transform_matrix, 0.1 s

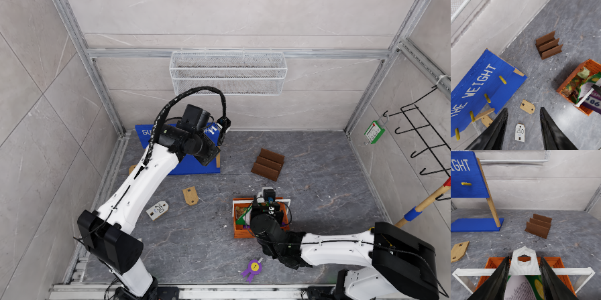R 277 -69 151, 97 3 -24, 3 -100 0, 43. L 382 109 291, 54 -29 -79, -70 -68 -23, 46. Camera -121 65 891, 64 -1 -77, -1 -100 1
right matrix: 0.243 0.027 0.970 0.277 0.004 -1.000 0.027 -0.069 0.970 -0.002 -0.243 0.151; gripper: 0.043
left matrix: 0.471 -0.699 0.539 0.382 -0.678 -0.677 -0.285 0.109 0.564 -0.231 -0.792 0.291; gripper: 0.046

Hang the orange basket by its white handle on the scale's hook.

right matrix: 0.171 -0.009 0.985 0.278 -0.005 -1.000 -0.008 -0.069 0.985 -0.003 -0.171 0.152; gripper: 0.000
left matrix: 0.470 -0.698 0.540 0.382 -0.678 -0.677 -0.286 0.109 0.565 -0.232 -0.791 0.292; gripper: 0.045
